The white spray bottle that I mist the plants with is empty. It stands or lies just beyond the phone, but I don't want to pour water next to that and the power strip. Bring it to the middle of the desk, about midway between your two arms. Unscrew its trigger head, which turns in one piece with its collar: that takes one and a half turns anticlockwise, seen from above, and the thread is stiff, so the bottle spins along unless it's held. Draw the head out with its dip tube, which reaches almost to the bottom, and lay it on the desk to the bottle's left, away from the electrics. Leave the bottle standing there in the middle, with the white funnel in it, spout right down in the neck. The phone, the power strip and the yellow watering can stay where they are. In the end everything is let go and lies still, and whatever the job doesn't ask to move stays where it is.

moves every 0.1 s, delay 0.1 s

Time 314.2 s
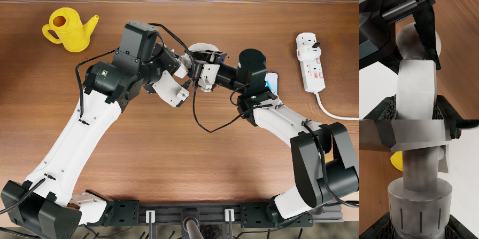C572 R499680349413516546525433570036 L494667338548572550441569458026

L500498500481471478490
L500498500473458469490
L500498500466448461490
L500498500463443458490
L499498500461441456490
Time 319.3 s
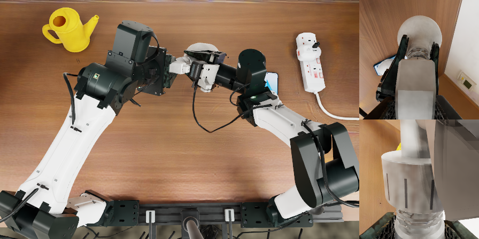C572 R499680349412515546525433570036 L492662335549572549508440580026

R506510507 L484477483
R508516510 L478465477
R510519513 L476459473503501499490
R510520513 L475465472503506501490
R509519513499500500490 L476474475504511503490
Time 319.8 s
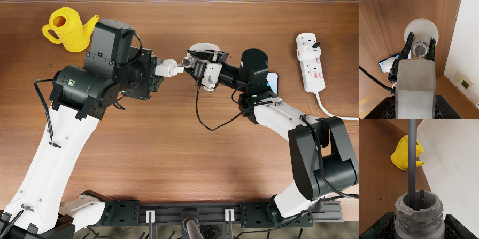C572 R502684352412515546525434571036 L482651327547573550507441580026

R504514510495499504490 L476492478506521507490
R501511508491498508490 L475504480509528511490
R494505503483496514490 L476513481513536513490
R487502498475494518490 L480516480516543512490
R482502492467491521490 L484524480519547511490
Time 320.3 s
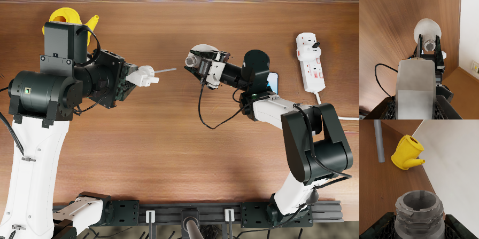C572 R502687354410509542530443577036 L468650321550575544535436568026

R479503487462488522490 L487529484521549509490
R479506485461487520490 L490534490525549506490
R478510482460486518490 L491538496527549504490
R481515484466487513490 L491545501530547502490
R485519488471490510490 L490548504532545501490
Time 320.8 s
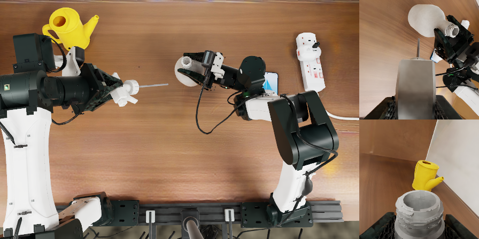C572 R497687350404496528529482594036 L459663320562570535568429521026

R490523493479493506490 L490547502536541499490
R492525496486496503490 L490544501540537498490
R493523498491498501490 L489541503543532497490
R493519499494499501490 L489540507544528496490
R493514499496499501490 L488541515544524496490
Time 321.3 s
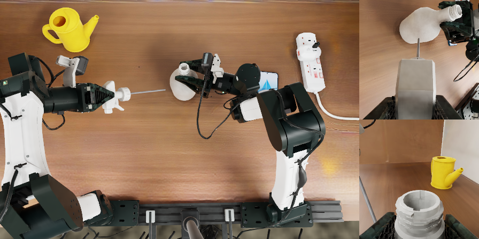C572 R496695348403495524524498597036 L449682324575557535566436461026

R494512499496499500490 L488542522545520497490
R494509499496499500490 L487544525545515497490
R494506499497499500490 L488546523544512497490
R494506499 L490547516541510496490
R494506499 L493545510539508496490
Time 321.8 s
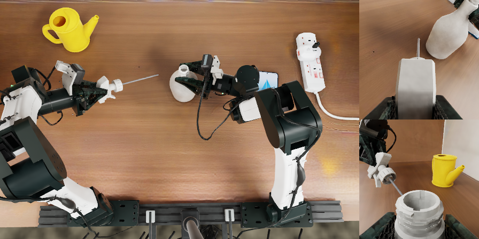C572 R496696348403495524524498597036 L440703338581537546556475421026

R494506499 L497537503532506495490
R495505500 L501530498524504494490
R497504500 L504521494516502493490
R499502501 L506516492509501493490
L507513490504500492490
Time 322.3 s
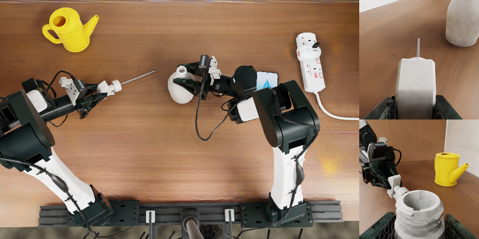C572 R494697347403495522522500597036 L437717342583524550551502414026

L508513490501500491490
L508511488499499490490
L508509488498499491490
L508505488498499491490
L507505488497499491490
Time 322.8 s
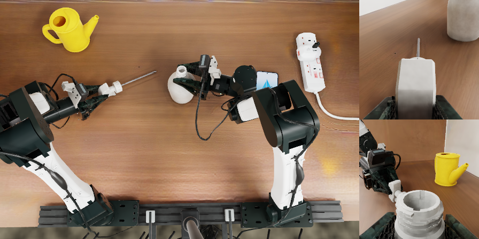C572 R494697348403495522522501597036 L437720342583522551551506414026

L507505488496499491490
L507505488496499491490
L507505488496499491490
L506505491496500493490
L505504494497500496490
